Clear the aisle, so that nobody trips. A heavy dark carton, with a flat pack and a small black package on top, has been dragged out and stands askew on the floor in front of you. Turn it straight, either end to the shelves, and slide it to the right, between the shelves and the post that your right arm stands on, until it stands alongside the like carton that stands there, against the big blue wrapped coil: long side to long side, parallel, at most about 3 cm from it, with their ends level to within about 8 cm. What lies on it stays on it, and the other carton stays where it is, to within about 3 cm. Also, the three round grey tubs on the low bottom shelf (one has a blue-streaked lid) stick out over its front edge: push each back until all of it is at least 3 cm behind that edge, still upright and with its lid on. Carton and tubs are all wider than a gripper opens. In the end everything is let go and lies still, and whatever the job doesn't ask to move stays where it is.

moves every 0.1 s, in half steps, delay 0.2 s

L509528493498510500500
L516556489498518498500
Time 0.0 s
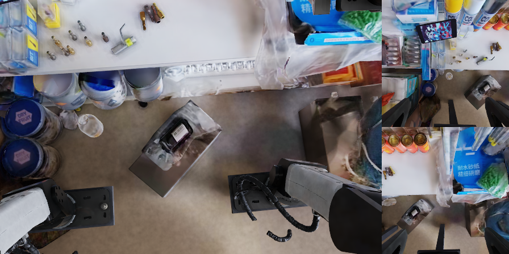C577 R558603324495588546600501508094 L421599311494587549599500513094

L525576484499526496500
L526546492507526497500
L524538500513528498495
L524544502513532498495
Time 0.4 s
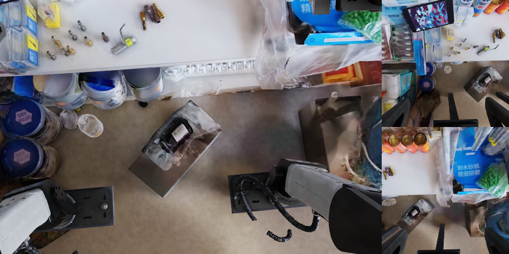C577 R558603324495588546600501508094 L423611308499591542600498507094

L529562497509534497500
L524544500511530498500
L524542502513530498500
L526546500513532496500
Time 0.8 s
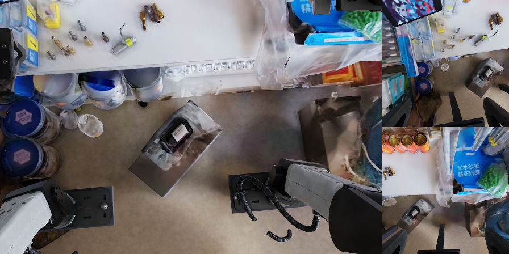C577 R558603324495588546600501508094 L427622305506591540600496494090

L529562495509534495500
L525546498509530495500
L526546500511530498494
L528550501513532498494
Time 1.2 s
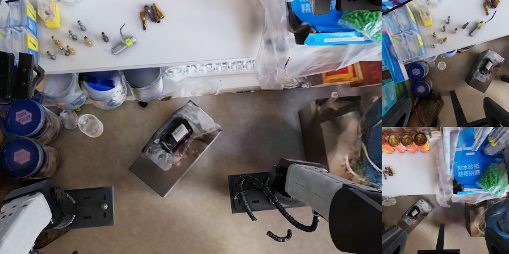C577 R558603324495588546600501508094 L430634303513592537598494481090

L531564495509534495500
L529548499509530495500
L528546503509532495500
L530552501509534495500
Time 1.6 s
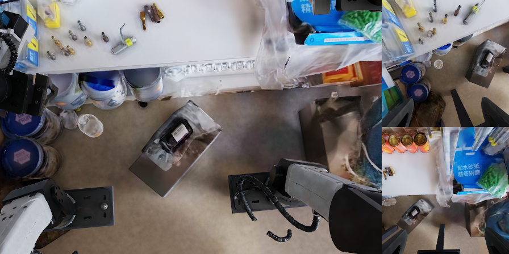C577 R558603324495588546600501508094 L433645300518592534595493470085

L535568496507536495500
L533556498505532495500
L533556498507534495493
L533560498507536495493
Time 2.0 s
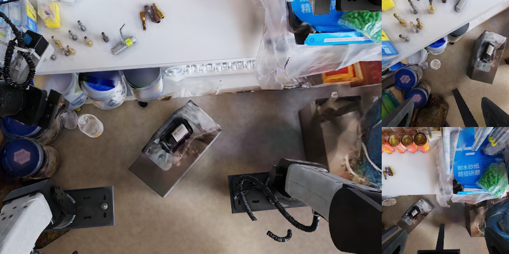C577 R558603324495588546600501508094 L436655297522593531591492458085

L538574490505540495500
L531550495505532495500
L529548497507534493495
L529552497510538492495
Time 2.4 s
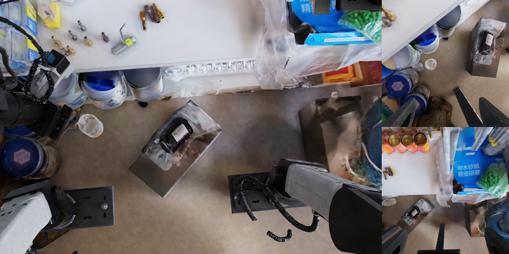C577 R558603324495588546600501508094 L439667295527593525584490446079

L533564487506540491500
L536570482506544491494
L535568486510546492494
L533562487510544492500
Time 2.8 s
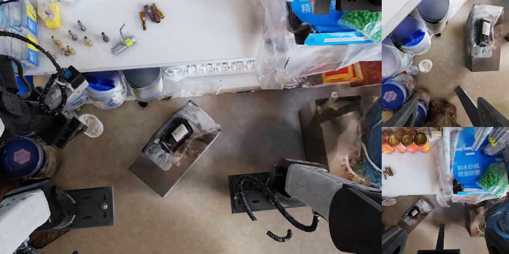C577 R558603324495588546600501508094 L441677292531593519575489435073

L533564487510544492494
L533566487510546490494
L533564485510544490500
L533566483510544490494
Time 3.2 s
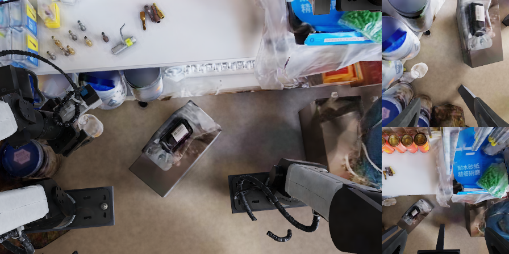C577 R558603324495588546600501508094 L444689288535593513561487422066

L533566485512544490494
L533562487510542490500
L535564484510540488500
L538564482511540484500
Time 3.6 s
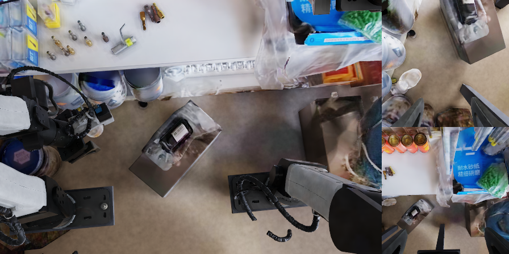C577 R558603324495588546600501508094 L447701284539592504545485412059

L538560478511536484500
L539560476509534481493
L540562481512534478493
L540558481510530477500
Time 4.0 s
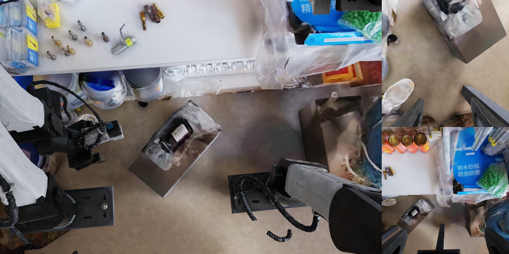C577 R558603324495588546600501508094 L451713279542591497528484405057

L542560481510532477500
L541558485512530476500
L543554477508528477500
L534532481506520479500
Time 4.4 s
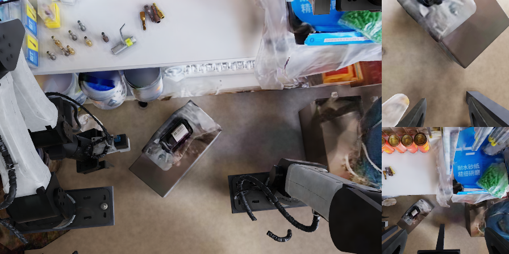C577 R558603324495588546600501508094 L454724276547588493514485402053

L533524485505518481495
L531520485503516480495
L531522475497516481500
L529516471495514483500
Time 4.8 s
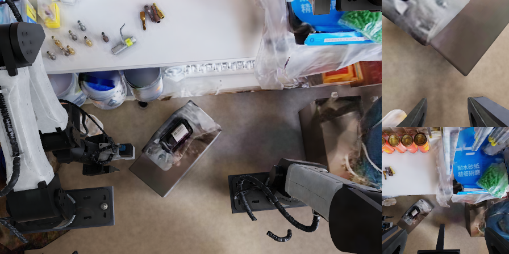C577 R558603324495588546600501508094 L457732275550586492503488401050

L529512473495512483500
L527508472495510483500
L525508472495510485500
L525506472493508484500
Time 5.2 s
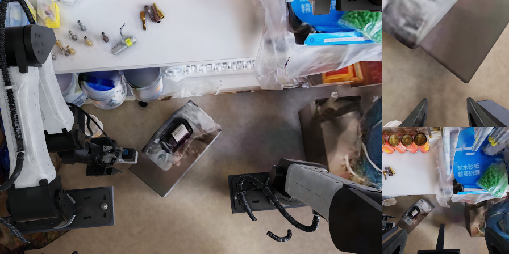C577 R558603324495588546600501508094 L459736273552585489497489401049

L525506472493508484500
L525502474493508484500
L523496474492506486500
L521492475492504486500
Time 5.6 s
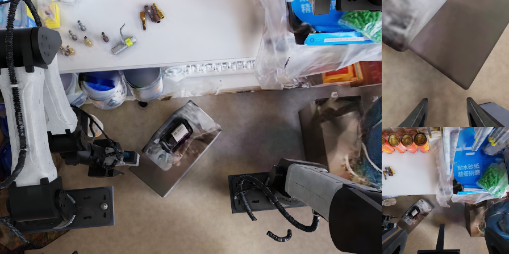C577 R558603324495588546600501508094 L460739272553584488494490401049

L519490475492502486500
L519490475492502488500
L519490475490502488500
L516492478492502490500
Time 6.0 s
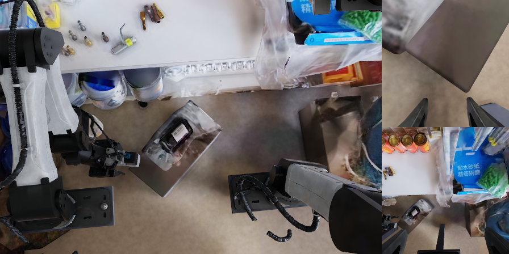C577 R558603324495588546600501508094 L461740272553584488492491401049

L511492482491502492500
L507494483493500495500
L502496486492500497500
L500498488494500499500
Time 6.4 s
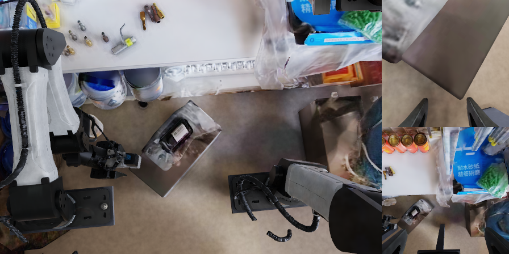C577 R558603324495588546600501508094 L462739271557581487491490401049

L499500492
L499500496
hold
hold
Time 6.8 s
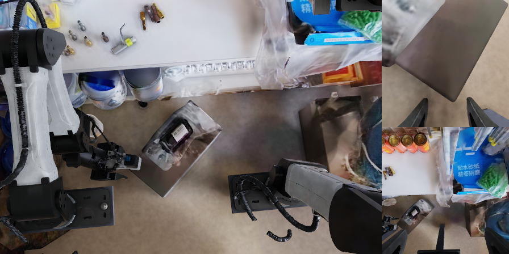C577 R558603324495588546600501508094 L463738269558580484490488401049

hold
L522502500500498498500
L545502500499498496500
L558500504501496494500
L562498515503490494500
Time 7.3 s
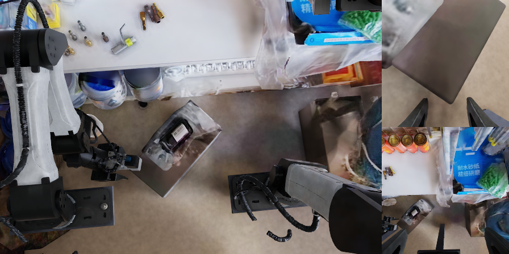C577 R558603324495588546600501508094 L464739268558580482489486402049

L555492524503484492500
L556486518500482490500
L558480518498482486500
L564478519501482484500
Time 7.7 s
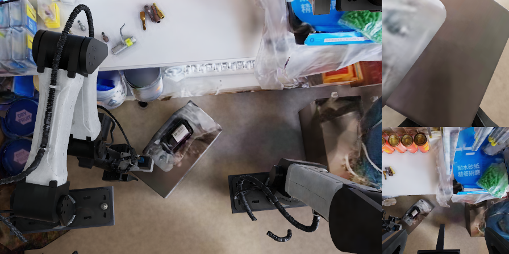C577 R558603324495588546600501508094 L471740268555581481489484402048

L570476528503482480500
L578474540506480479500
L585470547506478477500
L592470556509478473500
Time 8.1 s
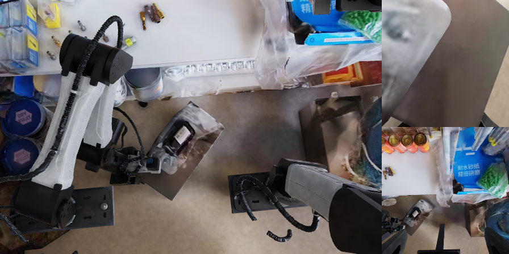C577 R558603324495588546600501508094 L475741265553582478494478403048

L598468568513476470500
L605468575516476468500
L612466582520476467500
L620466590523476463500
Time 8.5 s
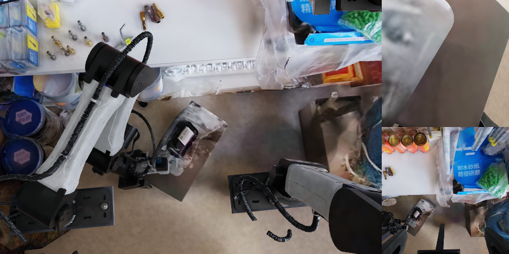C577 R558603324495588546600501508094 L481741262552582475502470405048

L608466594527480464500
L611464596529480462500
L603464599531484463500
L598464600535488461500
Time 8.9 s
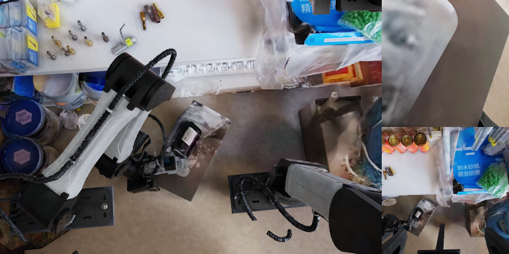C577 R558603324495588546600501508094 L485741260553581474508465407049

L609464606537486462500
L607464608539488460500
L605464608541490460500
L597464610541492460500
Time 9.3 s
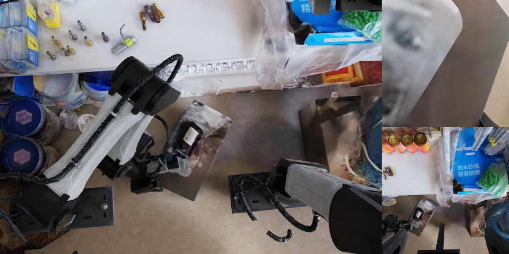C577 R558603324495588546600501508094 L487741260553581474512462408049

L593462609543492461500
L593462609543492461500
L593462607543494461500
L593462609545494461500
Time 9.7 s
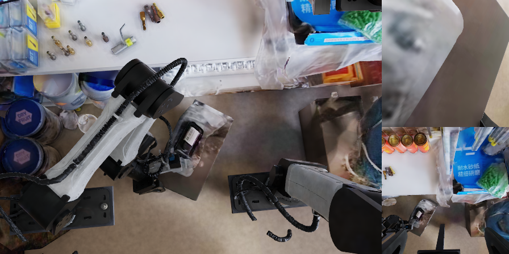C577 R558603324495588546600501508094 L488741260553580474514461409049

L593462609545494461500
L593462609545494461500
L593462609545494461500
L593462609545494461500
L593462609545494461500
L593462609545494461500
L500500500500500500500
hold
L504500503
L510500512505500497500
L512498514505500495500
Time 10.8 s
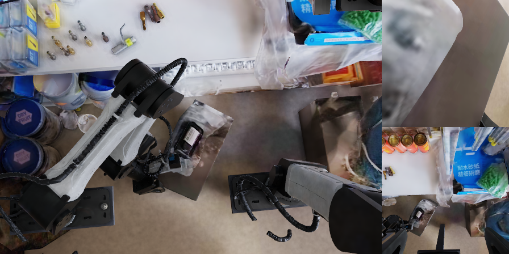C577 R558603324495588546600501508094 L488741259553580473514460409049

L512498514507500495500
L513498517507500493500
L513496517507500493500
L505484519507498509517
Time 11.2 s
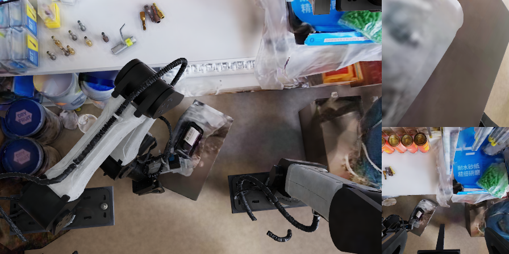C577 R558603324495588546600501508094 L488741259552581472514459410048

L496472522503498527517
L487460526505494541519
L474456522505490552510
L459466511509482556510
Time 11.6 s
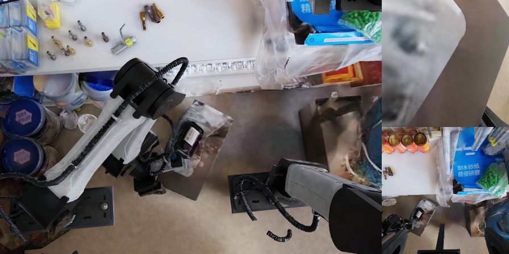C577 R558603324495588546600501508094 L489739261549583472515461409067

L454474506514476559506
L454482498520470558500
L456488496525466557500
L462492497528462551500
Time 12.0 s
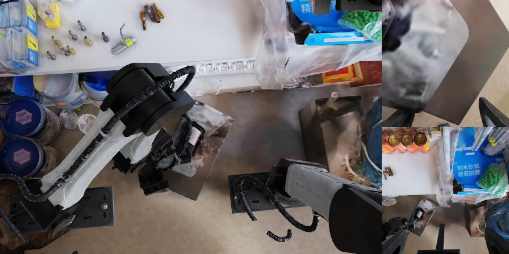C577 R558603324495588546600501508094 L489733263533592478525469408079

L469492503531456546500
L479492492527450533500
L487494483525444523500
L495496473522438512500
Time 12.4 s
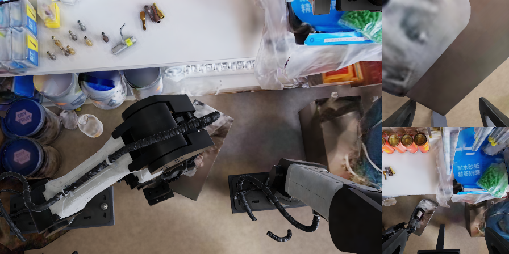C577 R558603324495588546600501508094 L487732259514598489539484409079

L502498466522434502500
L511502471527432495500
L518506479530430491500
L525512498535432484500
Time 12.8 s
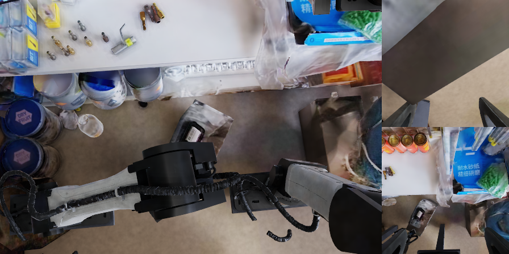C577 R558603324495588546600501508094 L487733249508600496557492418079

L536514514539434476500
L544518530544440471500
L548516539546444467500
L549512543551448466500
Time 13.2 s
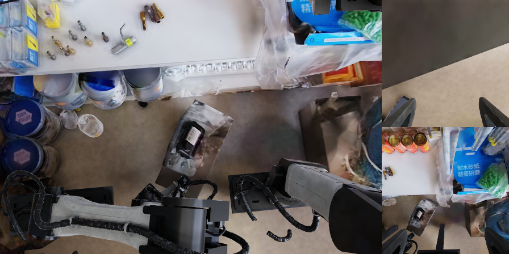C577 R558603324495588546600501508094 L489736243510599509574499433079

L548508549551452464500
L545500558552460468500
L537492569549466472500
L531482576547474478500
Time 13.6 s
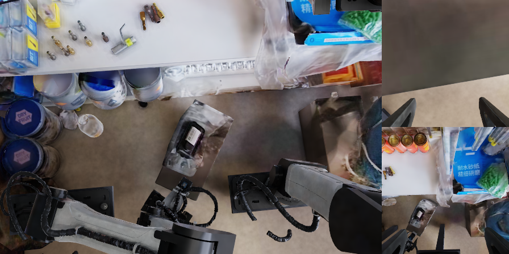C577 R558603324495588546600501508094 L496741244518594528585499448079

L523474577545480484500
L521470577543484487500
L521470579541484489500
L522468593546484490500
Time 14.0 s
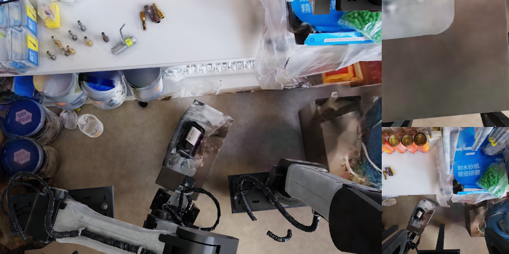C577 R558603324495588546600501508094 L502742249524588541589497455079

L533464605551482488500
L539460612557484488500
L543456615561486486500
L545452615561486486500
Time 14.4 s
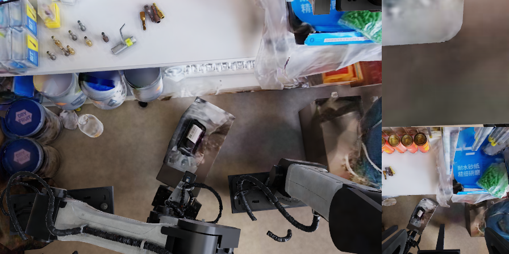C577 R558603324495588546600501508094 L503743253521587544591498459079

L545448615561484486500
L542448607557484486500
L540448598553486485500
L523452569543486485500
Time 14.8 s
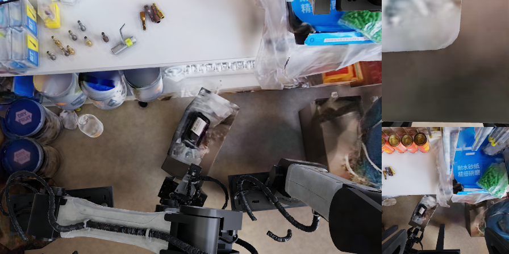C577 R558603324495588546600501508094 L507743260521583551592502460079

L509454542533488483500
L508456536531488483500
L504458525527488482500
L501460518523488482500
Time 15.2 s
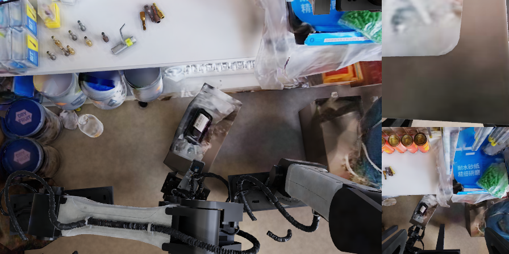C577 R558603324495588546600501508094 L508743263520581555592503462079

L496462511521490483500
L494466509517490485500
L493470507515490486500
L495472505513490486500
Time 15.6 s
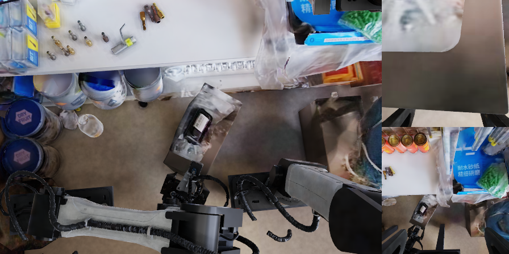C577 R558603324495588546600501508094 L508742263522579557593501463079

L497472504511492486500
L495474503510492488500
L497474506510492488500
L503474509510492488500
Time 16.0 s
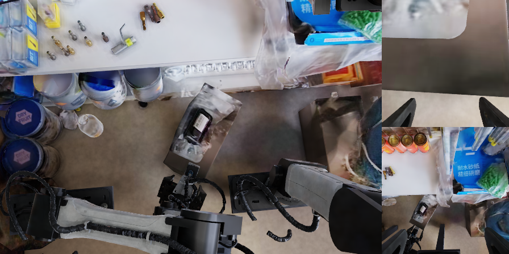C577 R558603324495588546600501508094 L506742261522580556593500464079

L504474511510494488500
L506474513512494490500
L506476513512494490500
L508476514512494490500
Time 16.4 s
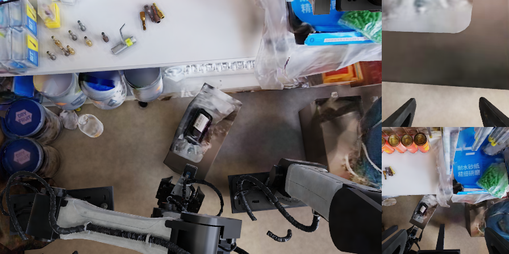C577 R558603324495588546600501508094 L505742260522580556594499465079

L510476514512494490500
L508476514512496490500
L508478512510496492500
L510480510507498493500
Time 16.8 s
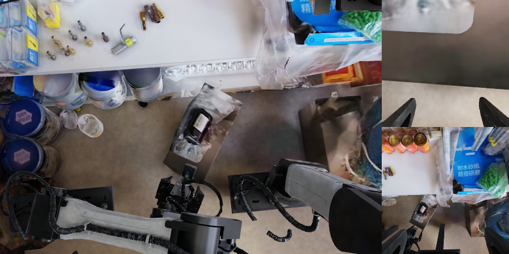C577 R558603324495588546600501508094 L504742260522579557594498466079

L513486506505498493500
L510492504
hold
hold
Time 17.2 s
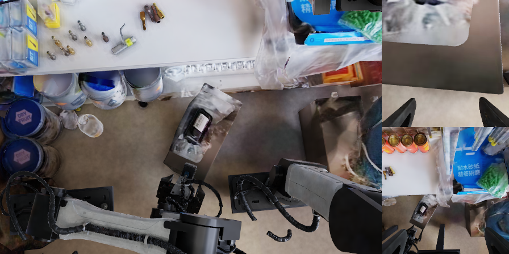C577 R558603324495588546600501508094 L506739261524576560594496467079

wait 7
L497504516507504505500
L494506534515506509500
L500504545519504507500
L503506551519502509500
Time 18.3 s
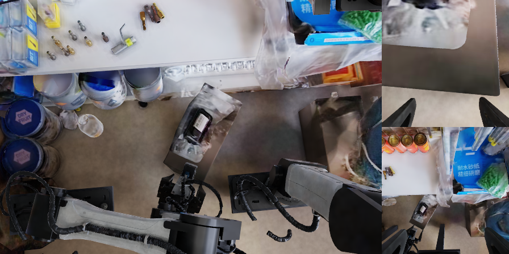C577 R558603324495588546600501508094 L506738262525575561594495466079

L509504554517498507500
L514500561517492505500
L519496566518488501500
L523490567520488501500
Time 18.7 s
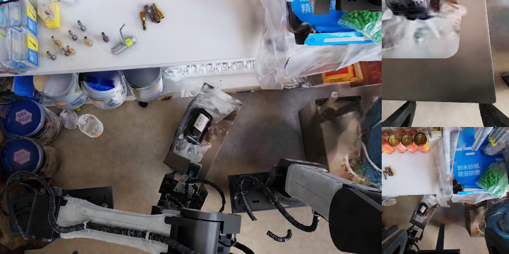C577 R558603324495588546600501508094 L508738264526574562592499462079

L517490554518492501500
L515488543518496501500
L495492517510502500500
L478494496504508499500
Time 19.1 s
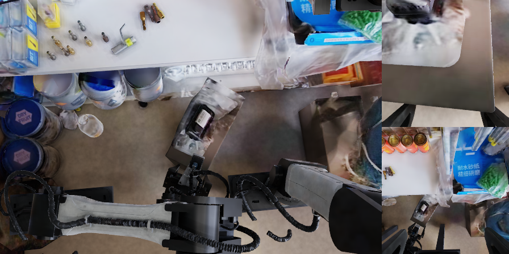C577 R558603324495588546600501508094 L510739269524573564594499466079

L463482479496516501500
L447474464489522506500
L445446468481528517500
L455424476472532523500
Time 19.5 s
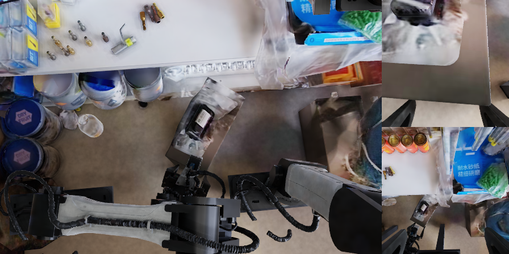C577 R558603324495588546600501508094 L507736267528573562592496462080

L492412488467538517500
L502416502467542517500
L478444521472550523500
L461466526473560528500
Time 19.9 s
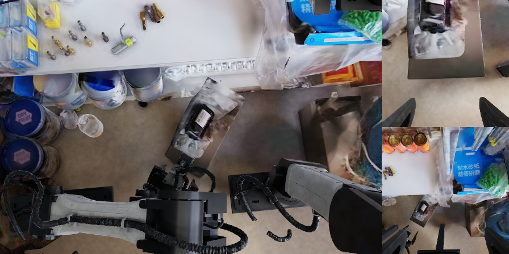C577 R558603324495588546600501508094 L501722266529581551588498452080

L456484531477566526500
L462486530478572523500
L470500531483576513500
L472512534489578506500
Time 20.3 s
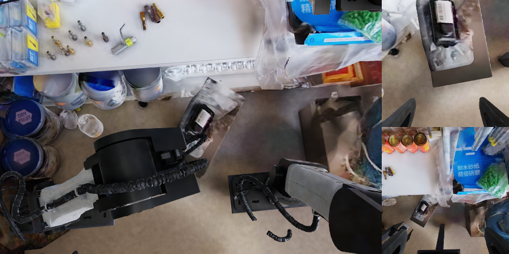C577 R558603324495588546600501508094 L494713276528588539579501439080

L471536529494574499500
L477550526500572490500
L495546519503564484500
L510538536511562473500
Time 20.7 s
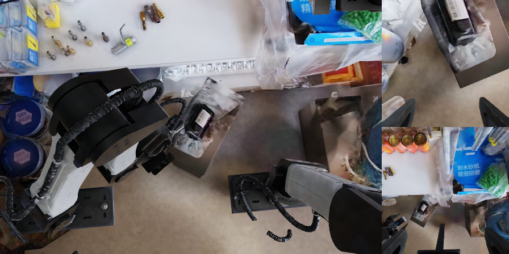C577 R558603324495588546600501508094 L485716285529592527563503422080

L521532554516560464500
L515534553516554464500
L514540547516554464500
L521542544517558460500
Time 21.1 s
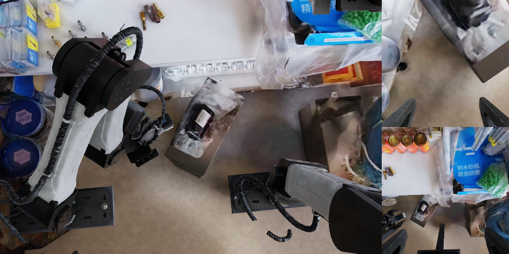C577 R558603324495588546600501508094 L479725292538590521547501412080

L520536528512550466500
L539536519509546461500
L559536502503542460500
L559540486495536461500
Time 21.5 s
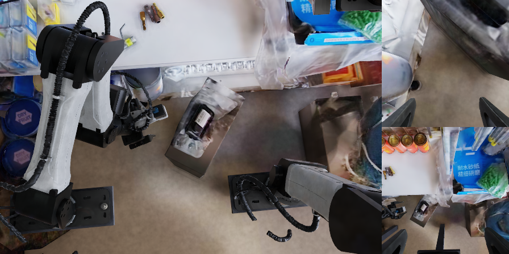C577 R558603324495588546600501508094 L479732305553581524530508405080

L558532482492530462500
L556520479492524464500
L551516476491520468500
L547514474491518472500
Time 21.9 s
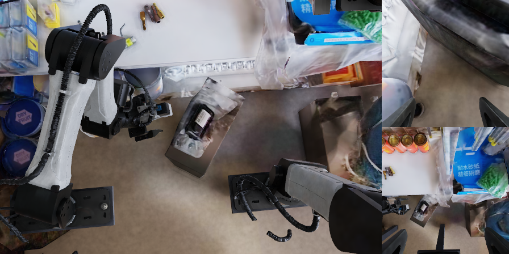C577 R558603324495588546600501508094 L486738309565573519520507402080

L543510475493516472500
L540506481492514474500
L535504484494512475500
L535502484494512477500
